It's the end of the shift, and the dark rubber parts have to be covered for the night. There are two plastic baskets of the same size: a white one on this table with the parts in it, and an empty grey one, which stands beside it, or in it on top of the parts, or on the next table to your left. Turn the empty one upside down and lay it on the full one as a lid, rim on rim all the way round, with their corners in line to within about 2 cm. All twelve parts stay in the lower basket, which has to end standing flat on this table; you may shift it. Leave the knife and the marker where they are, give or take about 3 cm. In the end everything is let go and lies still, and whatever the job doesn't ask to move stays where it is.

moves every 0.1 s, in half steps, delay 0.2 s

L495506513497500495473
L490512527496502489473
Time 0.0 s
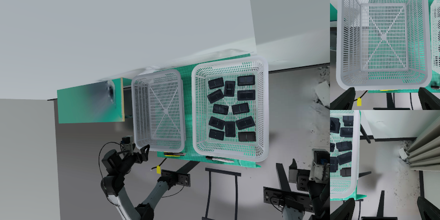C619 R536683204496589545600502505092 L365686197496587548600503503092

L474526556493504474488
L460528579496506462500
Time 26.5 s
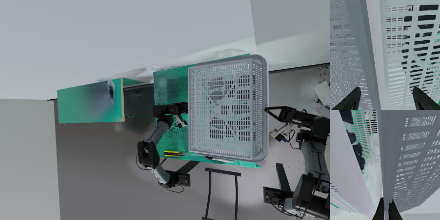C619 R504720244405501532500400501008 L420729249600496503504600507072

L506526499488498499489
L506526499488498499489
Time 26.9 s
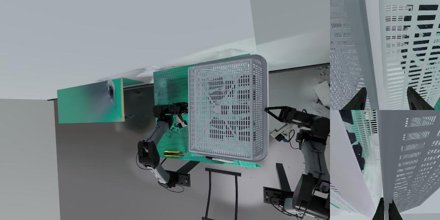C619 R504720244405501532500400501008 L420731249600496504504600504055

L505512497496498501489
L505514497496498501489
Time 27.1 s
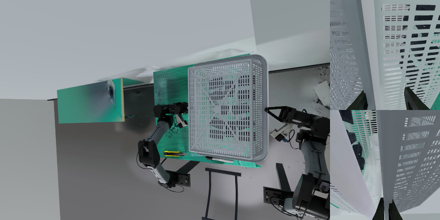C619 R504720244405501532500400501008 L420731249600496504504600505047

L505518497498498500489
L505522497498498500491
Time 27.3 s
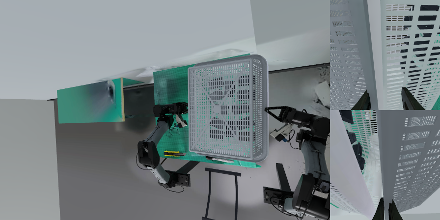C619 R504720244405501532500400501008 L420730249600496504504600504040

L505528497492498500495
L505530497488500499500
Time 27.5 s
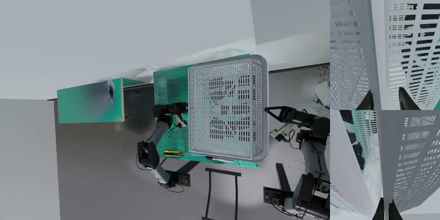C619 R504720244405501532500400501008 L420728249600495504504600508032

L505530497490500500500
L505530497490498500500
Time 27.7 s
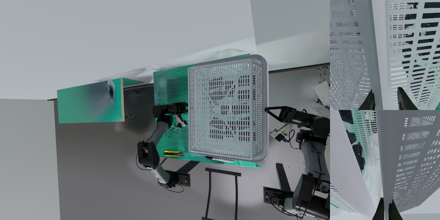C619 R504720244405501532500400501008 L420729249600495504504600507032

R500498500498500500514 L505530497492498500500
R500498500498500500509 L505530497492500500500
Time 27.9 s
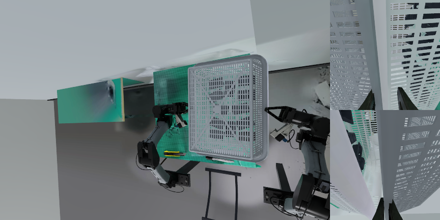C619 R504720244405501532500400501008 L420728249600495504504600507032

R510492500507504497505 L505530497492500500500
R522488501511506496500 L503530497492500500500
